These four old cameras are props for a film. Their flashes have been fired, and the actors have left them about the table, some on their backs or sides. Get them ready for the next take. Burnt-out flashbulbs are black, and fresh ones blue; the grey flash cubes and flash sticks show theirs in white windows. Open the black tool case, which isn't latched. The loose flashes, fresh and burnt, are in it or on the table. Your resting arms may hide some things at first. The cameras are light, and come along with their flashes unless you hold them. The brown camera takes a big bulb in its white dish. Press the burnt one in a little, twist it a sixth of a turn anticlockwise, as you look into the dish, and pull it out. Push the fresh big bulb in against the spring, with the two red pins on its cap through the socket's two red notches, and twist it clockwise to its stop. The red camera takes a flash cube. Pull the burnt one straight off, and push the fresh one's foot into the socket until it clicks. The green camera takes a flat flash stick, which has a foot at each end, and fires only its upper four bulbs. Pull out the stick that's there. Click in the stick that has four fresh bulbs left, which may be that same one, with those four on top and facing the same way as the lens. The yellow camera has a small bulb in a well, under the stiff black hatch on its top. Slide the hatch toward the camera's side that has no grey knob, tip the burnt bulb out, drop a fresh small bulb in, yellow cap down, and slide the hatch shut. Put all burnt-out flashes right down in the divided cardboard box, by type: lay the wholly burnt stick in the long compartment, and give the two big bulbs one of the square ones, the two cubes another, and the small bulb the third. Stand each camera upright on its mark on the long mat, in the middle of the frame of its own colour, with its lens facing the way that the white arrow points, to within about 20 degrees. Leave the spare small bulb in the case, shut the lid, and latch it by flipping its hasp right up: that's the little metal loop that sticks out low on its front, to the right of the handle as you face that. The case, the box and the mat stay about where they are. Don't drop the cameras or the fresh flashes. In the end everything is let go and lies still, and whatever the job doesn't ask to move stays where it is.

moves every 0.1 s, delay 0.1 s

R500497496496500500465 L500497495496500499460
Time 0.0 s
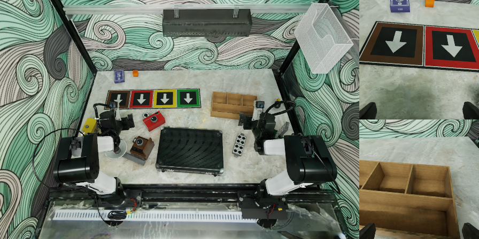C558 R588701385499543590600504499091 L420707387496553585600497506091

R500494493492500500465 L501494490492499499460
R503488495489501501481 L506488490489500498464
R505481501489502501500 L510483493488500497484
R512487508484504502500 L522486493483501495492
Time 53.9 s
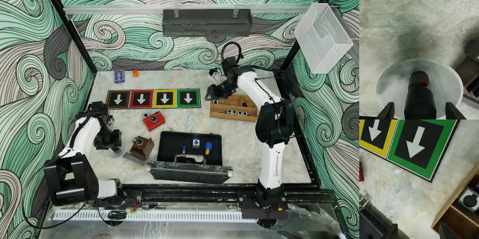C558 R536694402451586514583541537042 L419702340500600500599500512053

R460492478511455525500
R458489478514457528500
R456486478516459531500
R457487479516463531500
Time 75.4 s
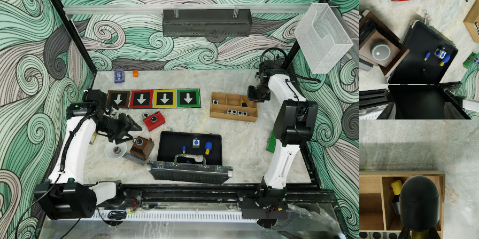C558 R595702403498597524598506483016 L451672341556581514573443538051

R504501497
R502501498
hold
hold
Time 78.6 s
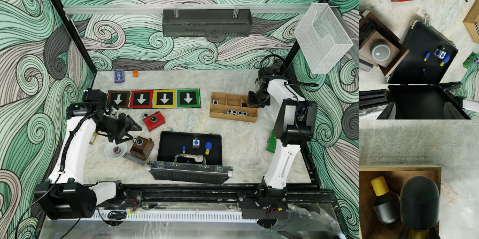C558 R597708400500598521598503482016 L451672341556581514573443538051

R498485501
R498485502
R498484504503499501490
R498484504504499501490
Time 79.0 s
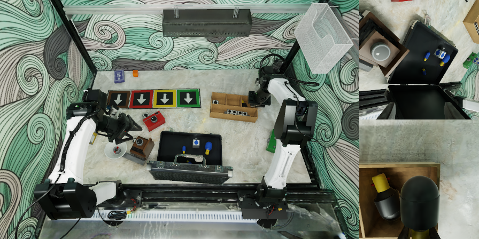C558 R597708399500598519598503482016 L451672341556581514573443538051

R498485504504499501490
R498489503503499501490
R499493502
R499498501
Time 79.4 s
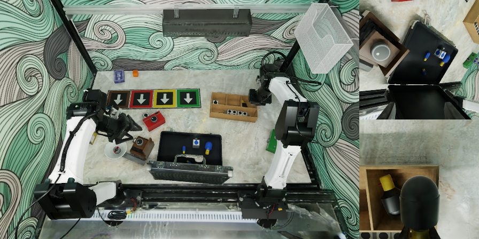C558 R596704400499598522598504483016 L451672341556581514573443538051

hold
hold
R500505502501500499490
R499509504502500499490
R499514503
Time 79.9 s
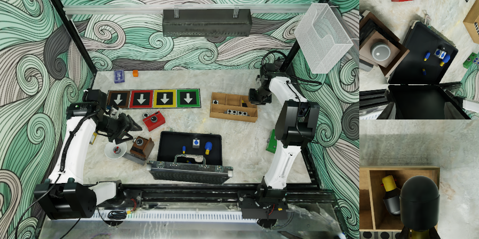C558 R596704401499597523599505484016 L451672341556581514573443538051

R499519502
R500521500
R500520501
R500521503
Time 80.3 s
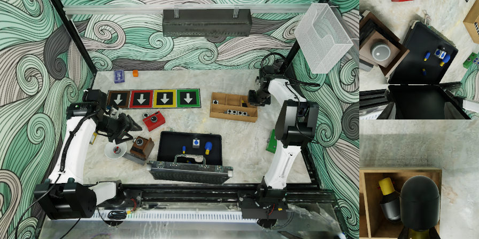C558 R596707401499597524599505484016 L451672341556581514573443538051

R501522505
R501524502
R500529496497500500490
R500529493496500500490
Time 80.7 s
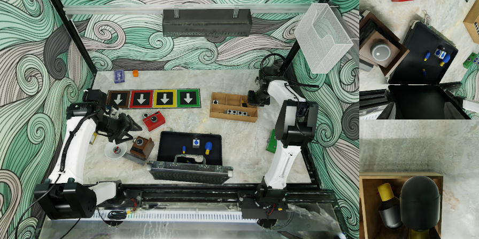C558 R596709402499596526599505484016 L451672341556581514573443538051

R500524495496500500490
R500521498
R500520498
R500520498497500500490
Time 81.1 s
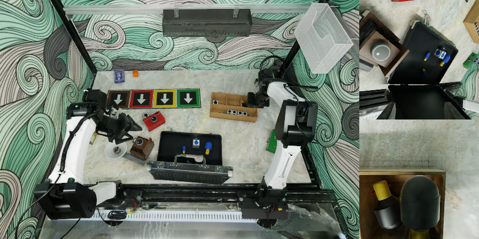C558 R596710401499597526599505484016 L451672341556581514573443538051

R500520498497500500490
R500519497497500500490
R500515497
R500515497
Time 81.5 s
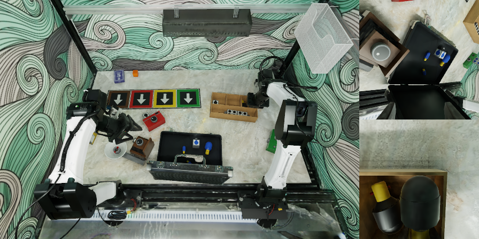C558 R596711401499597525599505484016 L451672341556581514573443538051

R499508494497500500490
R498501491496500500490
R498500491494500501490
R498499490492500501490
R498498491490500501490
R498499492489500502490
R498500492489500502490
R498500491489500502490
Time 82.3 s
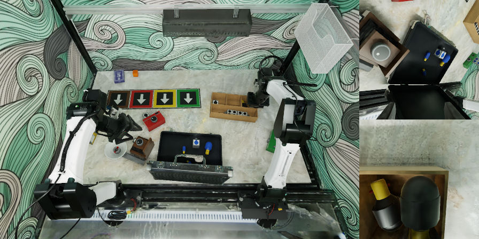C558 R596711400498598519599505484016 L451672341556581514573443538051

R498499491489500502490
R498499491489500502490
R499499491488500501490
R499499491488500501490
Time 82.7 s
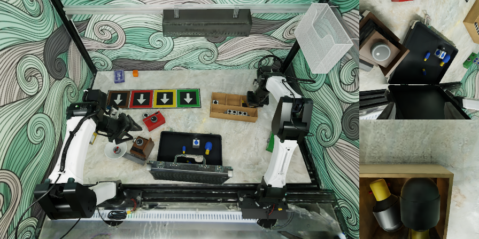C558 R596712401497599512598505483016 L451672341556581514573443538051

R499499492489500501490
R499499491489500501490
R499499492489500502490
R499499492489500502490
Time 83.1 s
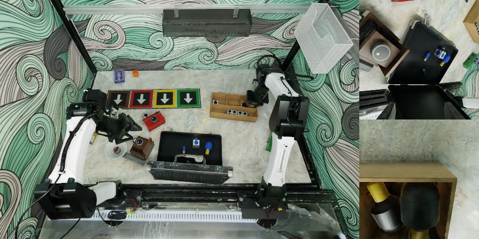C558 R596712401496600504598504483016 L451672341556581514573443538051

R499500492490500502490
R499500492490500501490
R499500492490501501490
R499500492490500501490
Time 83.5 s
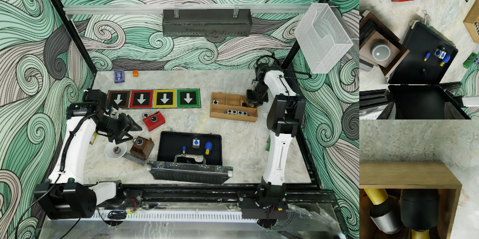C558 R596713401495600497598504483016 L451672341556581514573443538051

R499500492491500501490
R499500493492501501490
R499500495493501501490
R499500497494501501490
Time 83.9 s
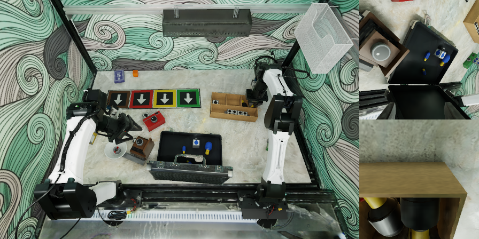C558 R596714401494599491598504483016 L451672341556581514573443538051

R499500496496501501490
R499499495497501501490
R500498495
R500498495
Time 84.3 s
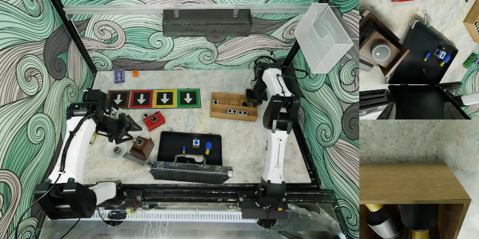C558 R596714402494599489598504482016 L451672341556581514573443538051

R500498495
R500498495
R499498495
R499498495
R499499496
R500500497
hold
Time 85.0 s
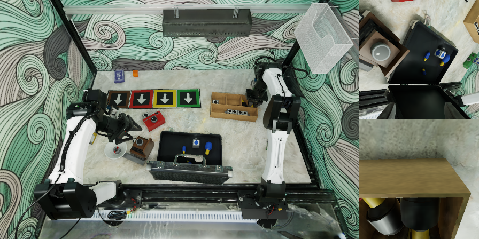C558 R596714401493599488598505482016 L451672341556581514573443538051

hold
hold
hold
R500501499499500500514
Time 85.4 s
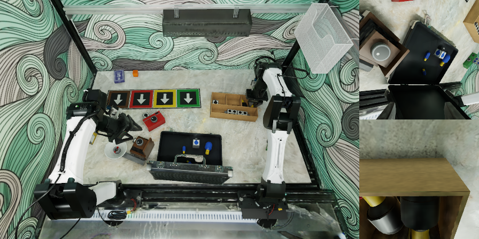C558 R596714401493599488598505482016 L451672341556581514573443538051

R500501499499500500510
R500500499499500500508
hold
hold
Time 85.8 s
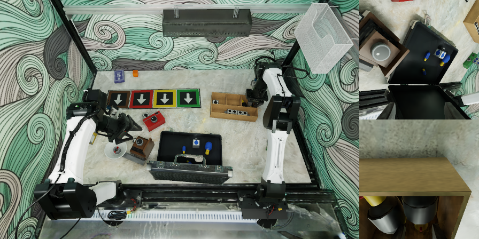C558 R595713401493599487598505482026 L451672341556581514573443538051

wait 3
R501498501501500499500
R501495501
R501488501503500499500
R500481500504500499500
R500464503509501499500
R501446506514501498500
R494441505516502498500
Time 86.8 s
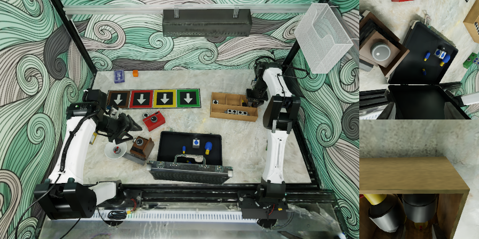C558 R595712401493599488598505482026 L451672341556581514573443538051

R488443503517503498500
R472462485511504499500
R458480473507504499500
R444490459504504499500
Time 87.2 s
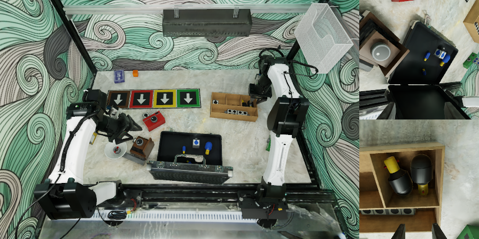C558 R592700396494600495597505478026 L451672341556581514573443538051

R438491456505504499500
R439490455506506498500
R440489456507507498500
R441492455507508497500
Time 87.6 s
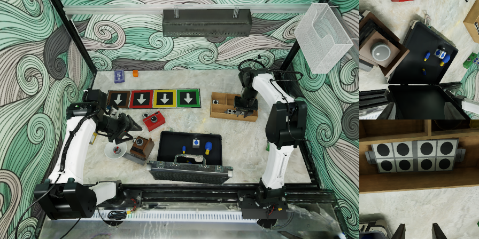C558 R572700376495599488597502476026 L451672341556581514573443538051

R442494453507508496500
R443496451508508496500
R443497451509509497500
R445498452510508498500
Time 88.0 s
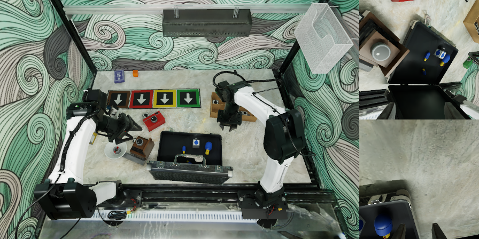C558 R553701357500599487597496474026 L451672341556581514573443538051

R447498454510507499500
R455498461509505500500
R463498467509504500500
R479496484508504501500
